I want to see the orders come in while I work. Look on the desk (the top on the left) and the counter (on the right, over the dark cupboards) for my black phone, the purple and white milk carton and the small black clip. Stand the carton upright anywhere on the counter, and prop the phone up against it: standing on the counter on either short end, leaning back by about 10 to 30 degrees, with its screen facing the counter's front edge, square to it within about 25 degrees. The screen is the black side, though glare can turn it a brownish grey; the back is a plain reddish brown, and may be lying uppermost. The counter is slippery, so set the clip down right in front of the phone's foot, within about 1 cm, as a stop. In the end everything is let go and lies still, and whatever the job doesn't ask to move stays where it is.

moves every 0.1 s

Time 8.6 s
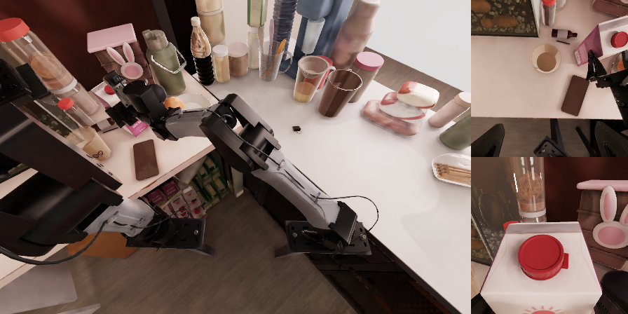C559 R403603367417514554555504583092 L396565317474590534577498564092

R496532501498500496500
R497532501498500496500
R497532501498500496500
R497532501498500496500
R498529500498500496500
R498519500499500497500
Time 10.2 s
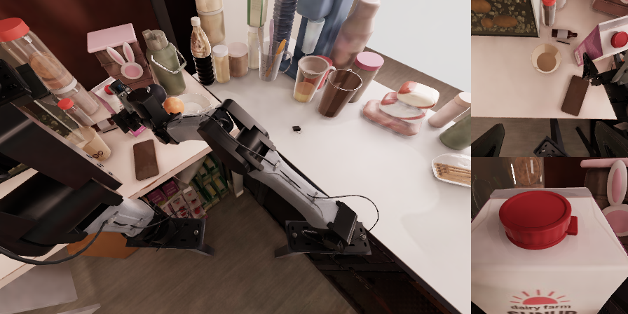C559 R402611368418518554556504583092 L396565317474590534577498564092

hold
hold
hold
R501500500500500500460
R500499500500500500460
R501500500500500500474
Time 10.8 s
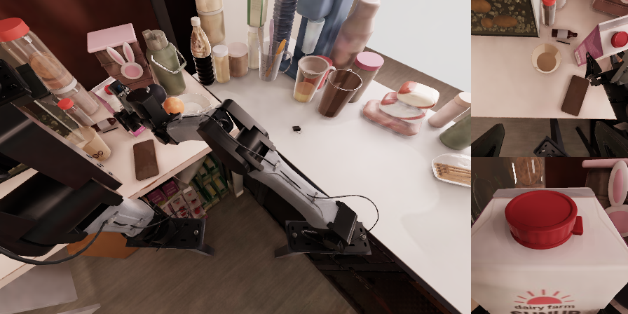C559 R402611368418518554555503583069 L396565317474590534577498564092

R501500500499500500477
R501500500499500500478
R500500500499500500479
R501500500499500500479
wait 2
R501494500
R500489500
R503474498499501501490
R506460497500502501490
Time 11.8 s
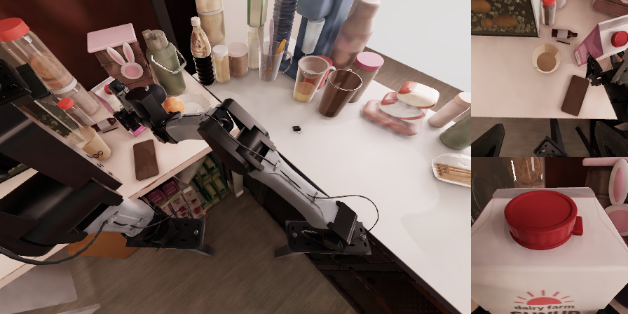C559 R402611368418521554555503583068 L396565317474590534577498564092

R516441491500507502490
R525423487501511504490
R538404483503517506490
R544386479506521509490
R550371476509523513490
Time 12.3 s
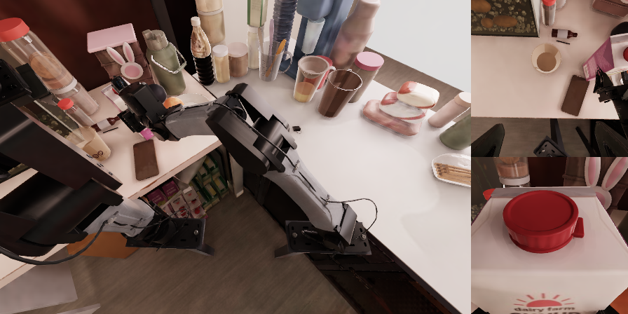C559 R415607362432537563568500573068 L396565317474590534577498564092

R554358477511525516490
R562358478512527517490
R569368480511529516490
R577386482510531515490
R582402482509532514490
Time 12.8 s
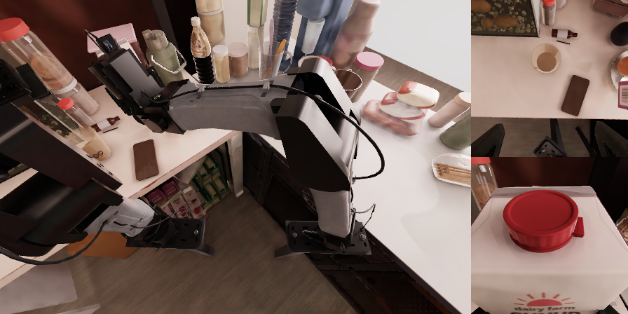C559 R436574353453531583586496551068 L396565317474590534577498564092

R586416483508532513490
R589423482507533512490
R593428483508533513490
R596432483510533514490
R599441484510533514490
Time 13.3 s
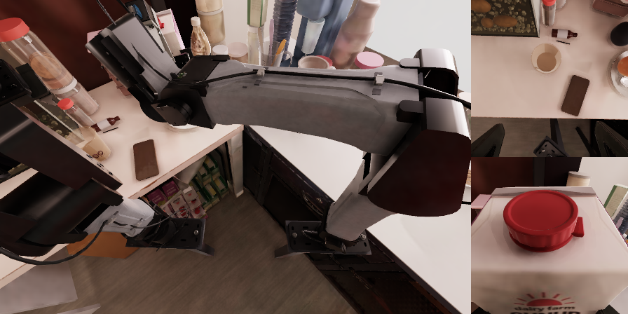C559 R466560347484530594598492519068 L396565317474590534577498564092

R601450485510533513490
R600460487510533513490
R600468489511533512490
R602476493512534512490
R602481494513534511490
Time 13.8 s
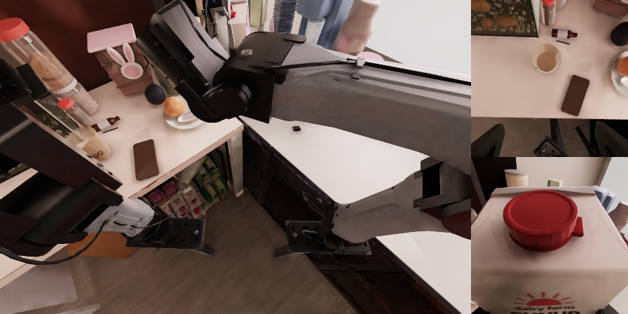C559 R500556343515529594599492486068 L396565317474590534577498564092

R601487494513533510490
R598491494514531508490
R596496494514530506490
R594500493513528503490
R591505494512527501490
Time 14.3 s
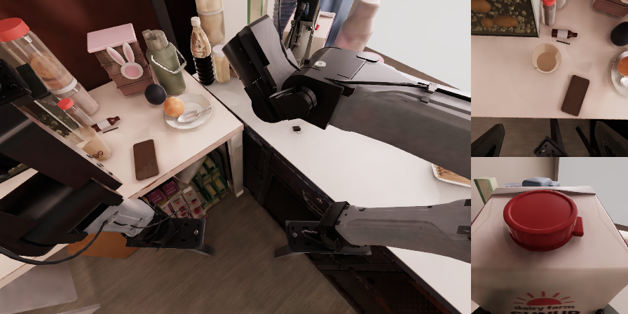C559 R536562344544526586589502454068 L396565317474590534577498564092

R589509493509526498490
R586516493504524495490
R582521494502521494490
R578525495500519494490
R575527496498517493490
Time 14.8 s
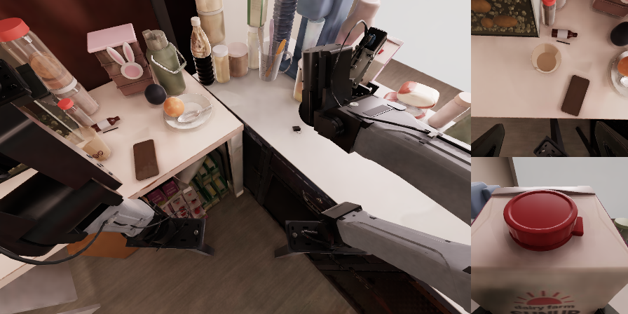C559 R570574346569521569569507428068 L396565317474590534577498564092

R571530498497516494490
R569532501497515495490
R561536503496512496490
R554538504497510497490
R538534503498506498490
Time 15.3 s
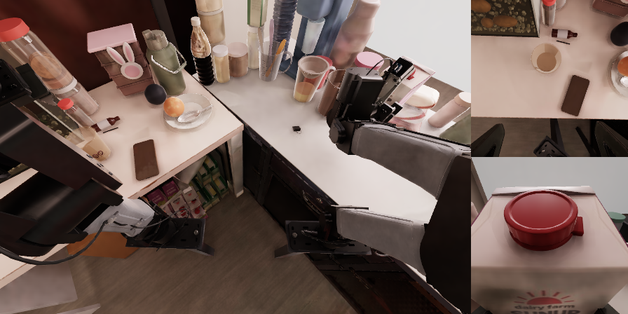C559 R598591347584520551552503415068 L396565317474590534577498564092

R526529503499504498490
R512518501
R506509500502501498490
R504498499503501498490
R505492499504502498490
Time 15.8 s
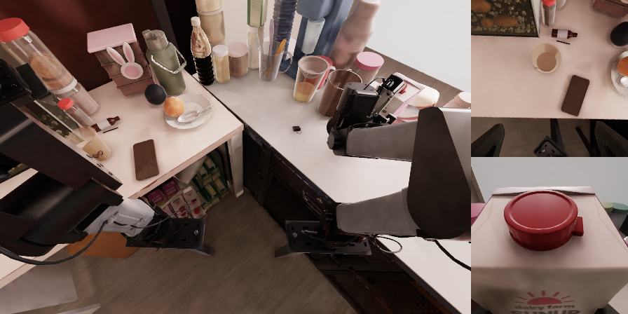C559 R601601348584522550552500414068 L396565317474590534577498564092

R505489498505502498490
R505489498505502497490
R505489498505502497490
R504490497504502498490
R504493497502502498490
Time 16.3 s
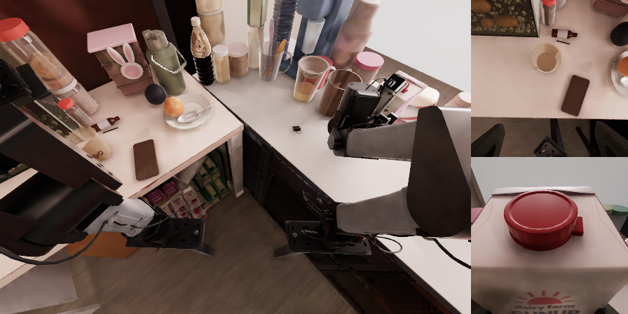C559 R602600348584520551551501414068 L396565317474590534577498564092

R503494497502502499490
R502494498
R501495498
R501495499
R500496499
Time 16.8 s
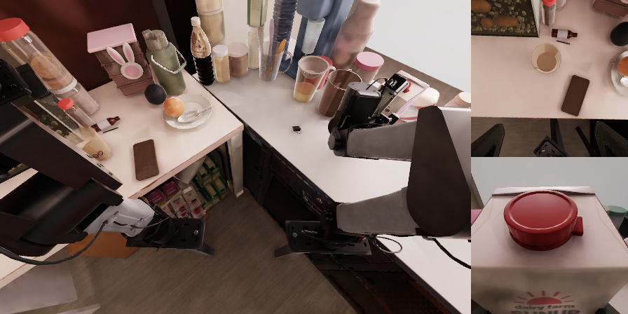C559 R603599347585519549550501414069 L396565317474590534577498564092

R500496500
R500496500
R500496500
R500497501
R500499501
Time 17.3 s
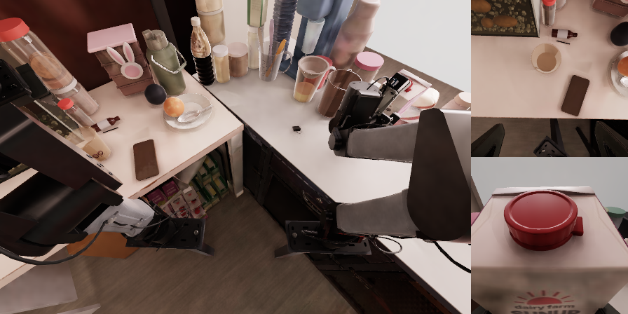C559 R603598347585518549550502413069 L396565317474590534577498564092

hold
hold
R500506501 L502507501500502499500
R500512501 L505514502499503499500
R500521501 L513530506497506498500
R499534499496500501490 L519541510496509497500
